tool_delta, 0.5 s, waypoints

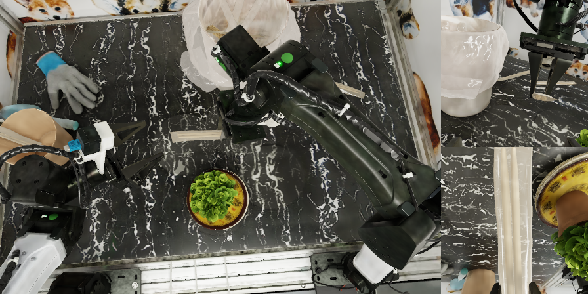R 4 563 173, -38 92 -13, 29 -1 -96, 20. L -143 519 142, 85 6 52, 52 -12 -84, 76. Camera 746, -1 97 24, 100 1 0

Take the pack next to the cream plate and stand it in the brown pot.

R500500500500500500480 L516537578470503513501
